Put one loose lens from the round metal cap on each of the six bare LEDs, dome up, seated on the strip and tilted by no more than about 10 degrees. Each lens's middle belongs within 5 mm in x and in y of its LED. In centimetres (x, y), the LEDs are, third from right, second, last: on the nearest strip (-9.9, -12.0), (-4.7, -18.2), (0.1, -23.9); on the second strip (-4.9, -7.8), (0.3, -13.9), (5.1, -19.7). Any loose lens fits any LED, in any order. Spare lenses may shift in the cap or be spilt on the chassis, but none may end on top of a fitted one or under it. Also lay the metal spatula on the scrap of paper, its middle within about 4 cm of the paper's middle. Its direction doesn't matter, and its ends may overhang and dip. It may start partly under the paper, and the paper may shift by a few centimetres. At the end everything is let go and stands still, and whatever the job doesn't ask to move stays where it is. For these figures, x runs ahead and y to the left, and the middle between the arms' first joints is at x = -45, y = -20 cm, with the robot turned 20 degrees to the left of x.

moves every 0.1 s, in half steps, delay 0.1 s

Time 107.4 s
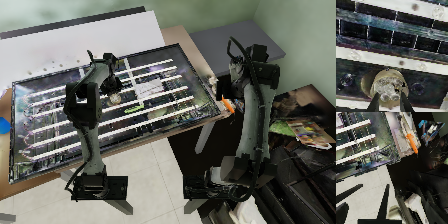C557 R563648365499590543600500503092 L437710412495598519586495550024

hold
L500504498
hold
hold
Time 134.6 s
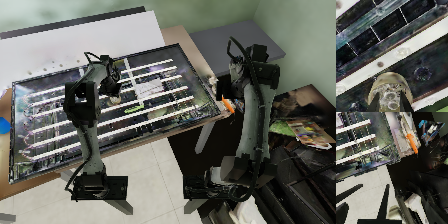C557 R563648365499590543600500503092 L438715411507599514598496479023

L500502496
L500504496
L500504496
hold
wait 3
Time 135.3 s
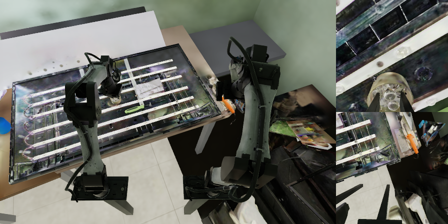C557 R563648365499590543600500503092 L438716411507599514598496479023

hold
L500498500500500500487
L500498500498500500487
L500498500500500500493
hold
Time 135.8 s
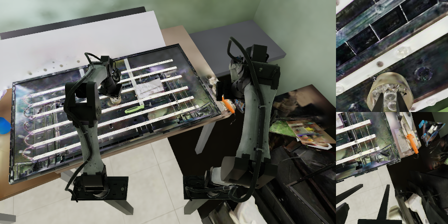C557 R563648365499590543600500503092 L438716411507599514598496479014

hold
hold
L500498502500500500506
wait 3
L500490504
L500482504504500500500
L499470510510500501500
L501460514512500499500
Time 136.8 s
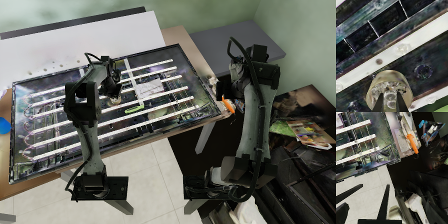C557 R563648365499590543600500503092 L438716410507599512598496479014

L501446516516500499500
L501432518520500499500
L513412515520504499500
L525394512520510499500
L553404510520514499500
L574420509522516498500
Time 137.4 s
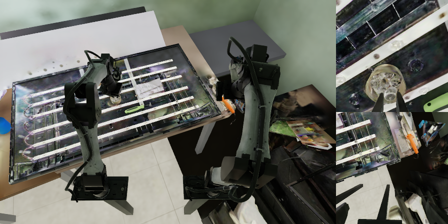C557 R563648365499590543600500503092 L442709410507599514597496476014

L586438502518514497500
L586450498516512497500
L583458494514510497500
L581462490512510497500
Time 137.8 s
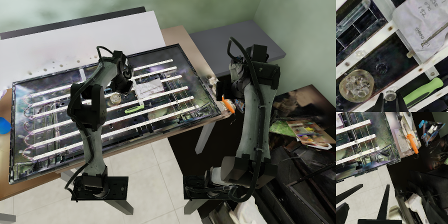C557 R563648365499590543600500503092 L457706409510598517594497466014

L555464490510506497500
L557464492512504497500
L565464493512506497500
L577464488512508497500
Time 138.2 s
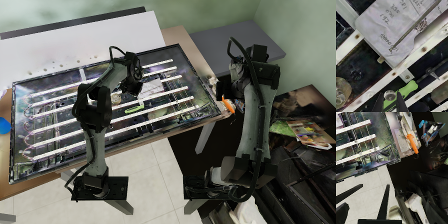C557 R563648365499590543600500503092 L468706408511598518592497462014

L561464490510506495500
L561464494512506495500
L566464497512506495500
L576464498512508495500
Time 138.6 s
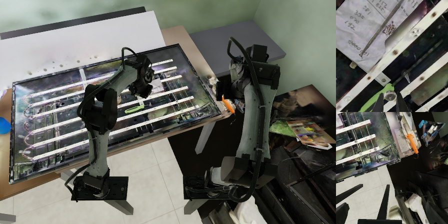C557 R563648365499590543600500503092 L479706404512598518590496457014

L564464503512506495500
L566468505512506495500
L568478503508506495500
L576484504508508495500
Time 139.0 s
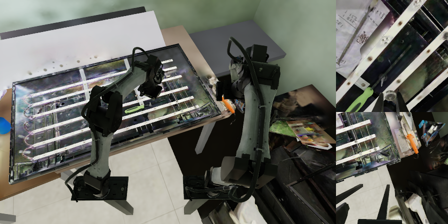C557 R563648365499590543600500503092 L491703403515597521587497451014

L572510497502508498500
L559530494496506502500
L530526500
L510528503496500504500
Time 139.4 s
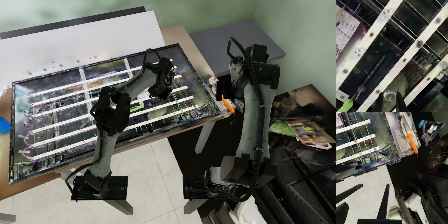C557 R563648365499590543600500503092 L502708401516597517585496447014

L502524506498498504500
L501524508498498504500
L502518506
L502514506498500502500
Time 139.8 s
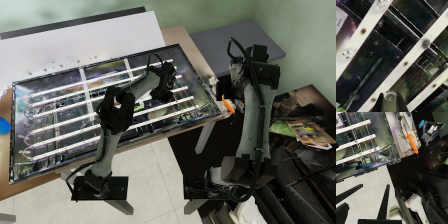C557 R563648365499590543600500503092 L501713400513598514585496448014

L502508506
L504510506500500500500
L502512506500500500500
L502508506
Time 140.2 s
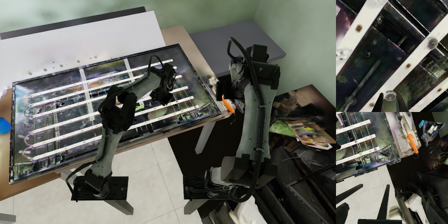C557 R563648365499590543600500503092 L501716400512599512585496448014

L502508506500500500500
L502510506500500500500
L502512506
L504504506
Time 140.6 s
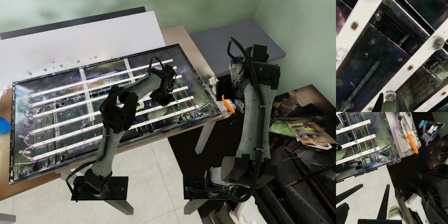C557 R563648365499590543600500503092 L501718399511599510585496448014

L503498508
L503498508
L503498508
L503498508
L502498506
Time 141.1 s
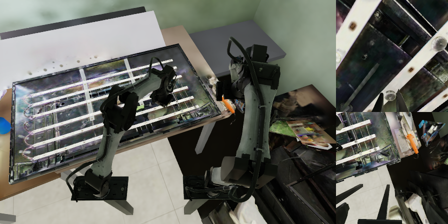C557 R563648365499590543600500503092 L501718400511599511585496448014

L502498504
hold
hold
hold
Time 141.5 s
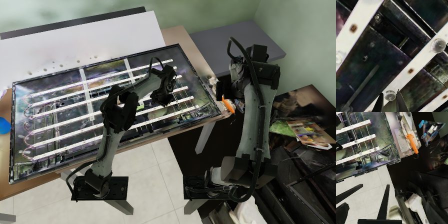C557 R563648365499590543600500503092 L501718400511599511585496448014

hold
L500498502500500500514
L500498502500500500514
L500498502500500500508
hold
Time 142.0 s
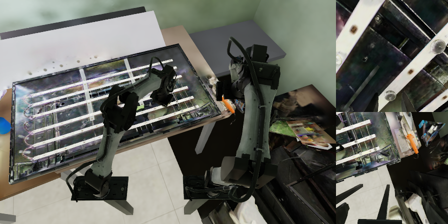C557 R563648365499590543600500503092 L501718400511599511585496448027

hold
hold
L500492500
L500484500502500500500
L502474502504500496500
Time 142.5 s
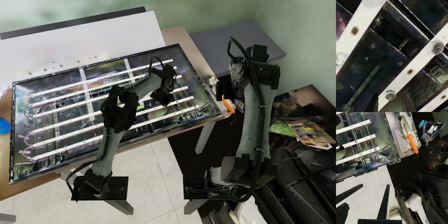C557 R563648365499590543600500503092 L502717401511599511585496448027

L502466504506500496500
L504452504510500495500
L506438506513500493500
L498418506511492493500
L491398507510486495500
L467396514511478493500
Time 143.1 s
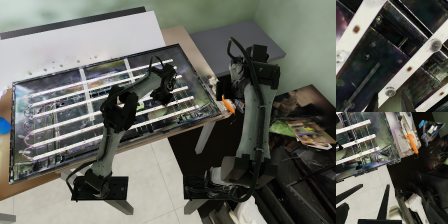C557 R563648365499590543600500503092 L501714400510599510586496449027

L444404520511472493500
L441424518508476495500
L429442517506476496491
L425454513506476496491
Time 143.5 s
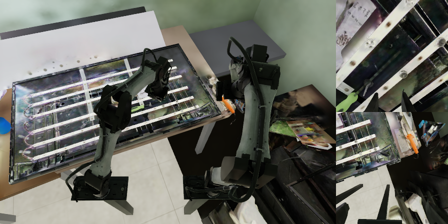C557 R563648365499590543600500503092 L493707403510599512591496460023

L417458508504476496495
L408462503502474498500
L408468503502476498500
L410472499500476498500
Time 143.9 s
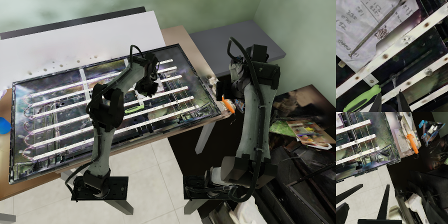C557 R563648365499590543600500503092 L480705406508599513596496472019

L412472500500478498500
L410472499500476498500
L412472496500478498500
L412470494500478500500
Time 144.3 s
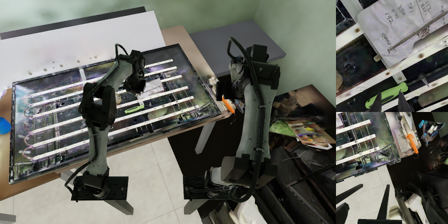C557 R563648365499590543600500503092 L465706409506599513599496485019

L412470494500478500500
L414470496500478500500
L414472500500476498500
L420474502502476498500
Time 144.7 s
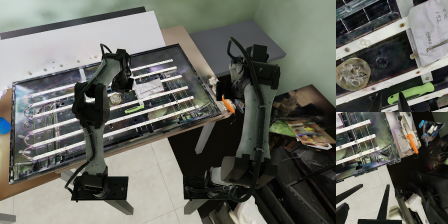C557 R563648365499590543600500503092 L450706408504600509600496497019

L431476507504478498500
L456480505504486500500
L472494502500492500500
L482506499496494500500
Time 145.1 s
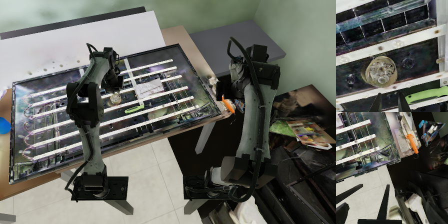C557 R563648365499590543600500503092 L441704410504599510600496506019

L482516497492494499500
L480524497490494499500
L484518497494496500500
L490512497496498500500
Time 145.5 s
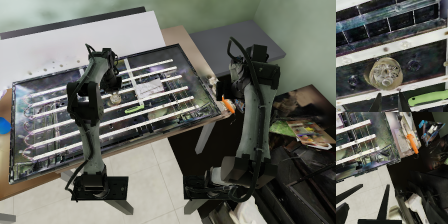C557 R563648365499590543600500503092 L439708410503600506600496508019

L494510496496498500500
L494514496
L494518496494498500500
L494518496494498500500
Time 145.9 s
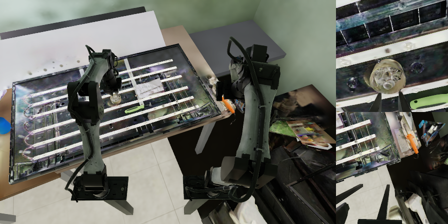C557 R563648365499590543600500503092 L439709410503600505600496508019

L494512496
L494504496
L494498496
L494498498
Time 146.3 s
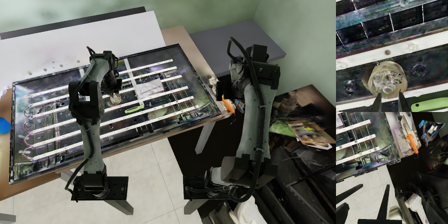C557 R563648365499590543600500503092 L439711409503600503600496509019

L494498498
L494498498
L496498498
hold
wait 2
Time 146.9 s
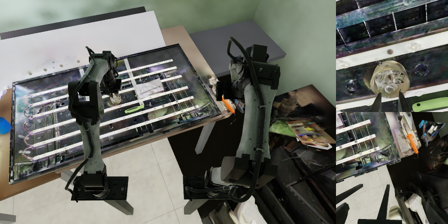C557 R563648365499590543600500503092 L438711409503600502600496509019

L500504498498500500500
L500512496
L500516496496500500500
L500522496494500500500
L500526496492500499500
L500526496494500500500
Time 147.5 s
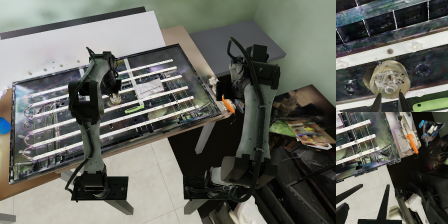C557 R563648365499590543600500503092 L438713408503600500600497509019

L500520498
L500514498496500500500
L498514496
L500514498
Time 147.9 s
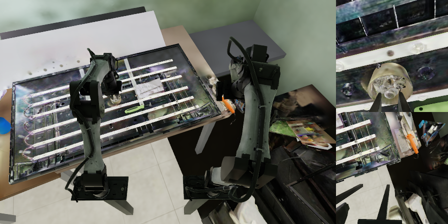C557 R563648365499590543600500503092 L438715408503600499600497509019

L498510498
L500506498
L500506498
L500506498
L500506498
L500504498
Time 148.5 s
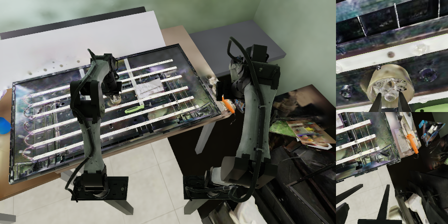C557 R563648365499590543600500503092 L438715408503600498600497509019

hold
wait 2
L500502500500500500491
L500502500500500500491
hold
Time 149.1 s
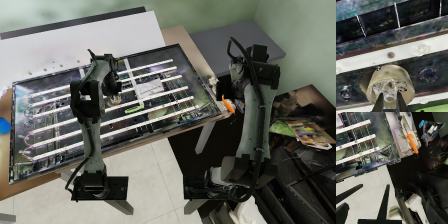C557 R563648365499590543600500503092 L438715408503600498600497509013

hold
hold
hold
L500502498500500500507
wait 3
L500494500502500500500
L500486502504500500500
L500474502506500500500
L500462504510500501500
L500448506514500499500
L501436508516500499500
L514416505518510499500
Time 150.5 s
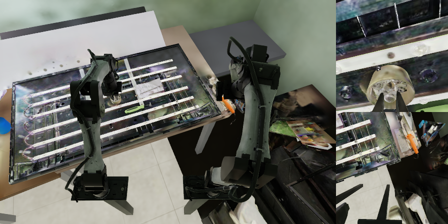C557 R563648365499590543600500503092 L438715408503600499599497509013

L526402502516518499500
L553412492516526499500
L575426493518530497500
L593440489518532497500
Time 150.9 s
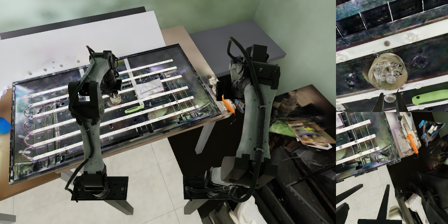C557 R563648365499590543600500503092 L442708407503600502600497502013

L596454479512532497500
L594462475510530497500
L592464475510530497500
L567462483510522497500
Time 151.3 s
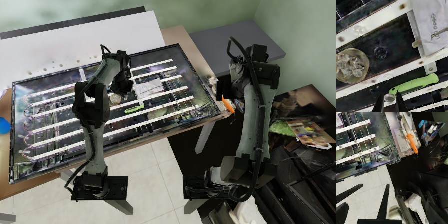C557 R563648365499590543600500503092 L457707403504600503599496487013

L567460483512522497500
L574462481512524495500
L586462476512526495500
L570462481510522497500
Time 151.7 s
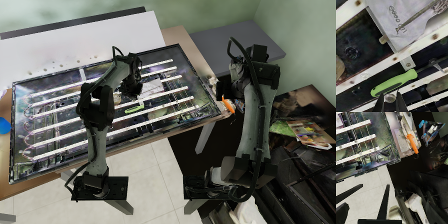C557 R563648365499590543600500503092 L468707401505600504597496477013

L570462479510522495500
L574460479510524495500
L584462476512526495500
L572460481512522495500
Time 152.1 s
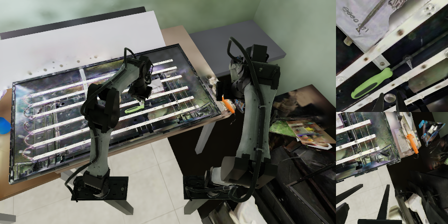C557 R563648365499590543600500503092 L479707397505600504594496466013

L572460481510522495500
L574462481510524495500
L584460482512526495500
L571460487512522495500
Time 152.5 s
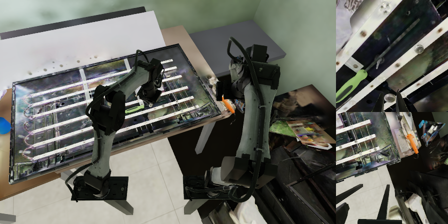C557 R563648365499590543600500503092 L489706393506600505590496456013

L575466489510524495500
L577472488508524495500
L583478486508526495500
L578508478502526500500
